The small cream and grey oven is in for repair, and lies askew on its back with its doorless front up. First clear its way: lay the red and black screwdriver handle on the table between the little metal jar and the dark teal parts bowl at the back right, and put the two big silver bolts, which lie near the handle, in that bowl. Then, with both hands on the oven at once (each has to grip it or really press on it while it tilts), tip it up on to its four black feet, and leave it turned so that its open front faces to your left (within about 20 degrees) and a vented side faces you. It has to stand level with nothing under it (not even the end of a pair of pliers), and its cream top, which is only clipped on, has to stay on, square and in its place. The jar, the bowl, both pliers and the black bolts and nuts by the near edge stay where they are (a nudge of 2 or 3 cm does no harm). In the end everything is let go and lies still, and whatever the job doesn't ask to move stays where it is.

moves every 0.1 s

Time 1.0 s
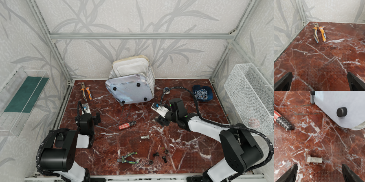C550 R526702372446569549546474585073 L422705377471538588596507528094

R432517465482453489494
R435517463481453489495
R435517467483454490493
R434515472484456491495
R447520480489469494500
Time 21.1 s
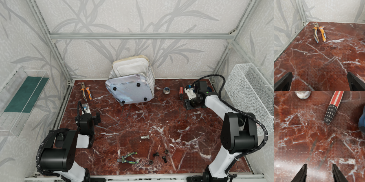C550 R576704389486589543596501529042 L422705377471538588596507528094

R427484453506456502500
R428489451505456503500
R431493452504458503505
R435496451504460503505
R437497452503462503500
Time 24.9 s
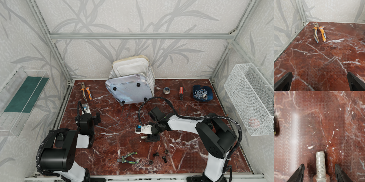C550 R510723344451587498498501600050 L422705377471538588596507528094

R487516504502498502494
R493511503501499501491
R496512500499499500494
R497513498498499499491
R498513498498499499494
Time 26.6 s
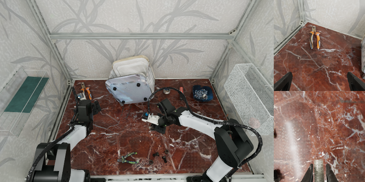C550 R522707355451586515529499596020 L425690383476549584592483536094

R570488564503539502490 L517492493479493470495
R573493561503538502490 L517486493481493470495
R572491561505538502490 L517483494482493469500
R572489563506538502490 L517485494481492469500
R572489565506538502490 L516490494480492469500
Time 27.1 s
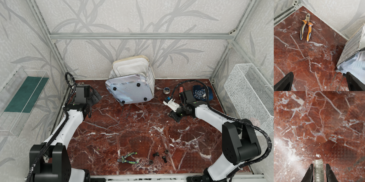C550 R552706375464586536571500570020 L432678386491567574578458547089

R573488568506539502490 L516490494480492469500
R574488570506540501490 L518489495481492469500
R575487569506540501490 L520488497481492469500
R576488567506540500490 L522488499481492469495
R578489565505540500490 L523489500481492469495
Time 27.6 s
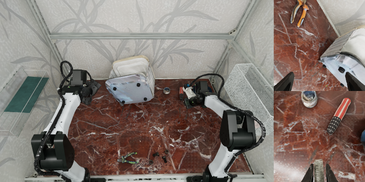C550 R581706398485585550596500529020 L438669391510577563555443561086

R579488564505540500490 L524490501481492469500
R580487563506540500490 L526490502482492469500
R574494561508535500490 L527491503482492469500
R567501559509530499490 L528490505482492469500
R546517544508519499490 L528490506482492468500
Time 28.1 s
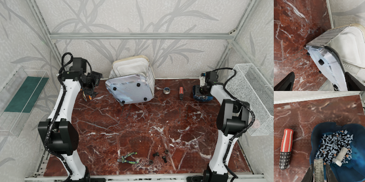C550 R607707422505583556599501489020 L447663398532578553527439574085

R529528531507510498490 L528489507482492468500
R515527517506505498490 L527490505482492469495
R510521513506504498490 L525489505483492471495
R509514509505503498490 L523490503484493473500
R509509508504503498490 L521490502485494476500
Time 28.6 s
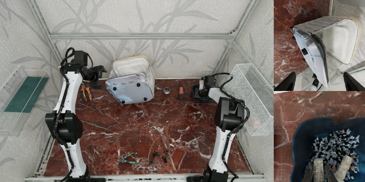C550 R610719424507583555599501486020 L455659405551572548501444583081

R509503509504504498490 L515494498488497482500
R509501508504504498490 L510498495490499488500
R509501508504503498490 L507500492492500492500
R509501507504503498490 L505500492494500494500
R509501507503503499490 L504501493495500495500
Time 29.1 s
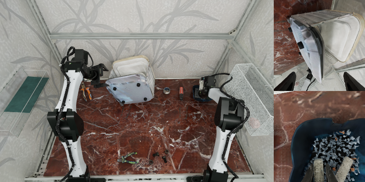C550 R610719424507583556599501486019 L458657405557569546493449586081

R509501507503503499490 L503501493495501496500
R508500506503503499490 L502502494496501497500
R506499505502503499490 L501502496497500498500
R504498504
R503497503
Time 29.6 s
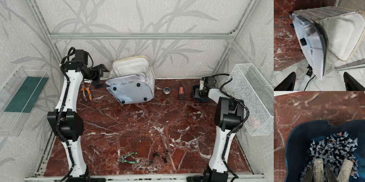C550 R611720425509582557599501483019 L459657404559568543492452588081

R502497502
R502497502
R501497502
R501497502
R500497501
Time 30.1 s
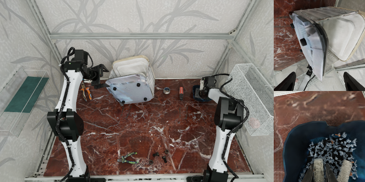C550 R612720425510582557598500482019 L459657404559568543491452588081

R500497501
R499498501
R499498501
hold
hold
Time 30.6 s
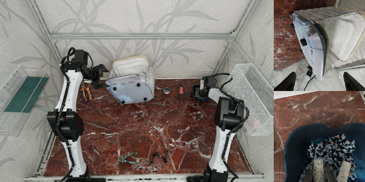C550 R612720426510581558598500482019 L459657404559568543491453588081

hold
hold
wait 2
R499500499500499500517
R499499499500499500517
R498483494500500500515
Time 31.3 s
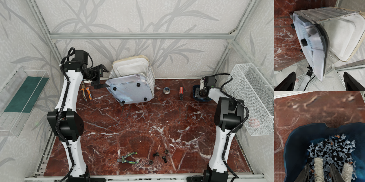C550 R612720426510581557598500482035 L459658404559569543491453588081

R498467489
R490443480500500500507
R483419473501500500507
R461417467502500499510
R440432462501500499506
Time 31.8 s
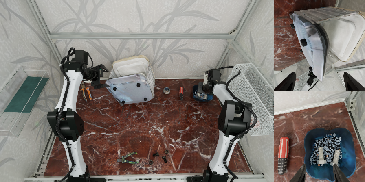C550 R607697420511579561598500482046 L459658404559568543491453588081

R422456458501487492509
R419473455501476485506
R427476456504468478510
R432466463511463473507
R431456472516459471509
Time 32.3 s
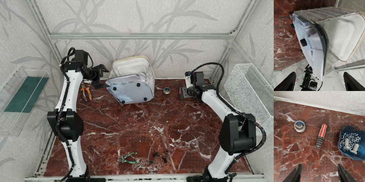C550 R574684404502575566597482517061 L459658404559568543491453588081

R427453477518457470506
R425454484518456470510
R425459487517456469507
R424461492516456469509
R422456497517456470506
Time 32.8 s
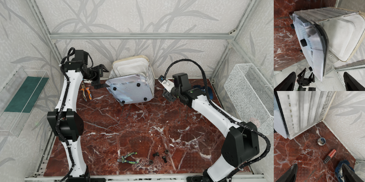C550 R541667397482562576561447558076 L458658404559569543491453588081

R420454502518456470510
R419466501515456469507
R419477498513456467509
R418480495512455466506
R432485493509461470506
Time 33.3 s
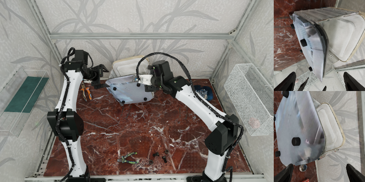C550 R508648400460553574505420560090 L458658404559569543491453588081

R447491491507467474500
R473505489502479481500
R489514489499487487500
R497517490497493491500
R496513493497495495500
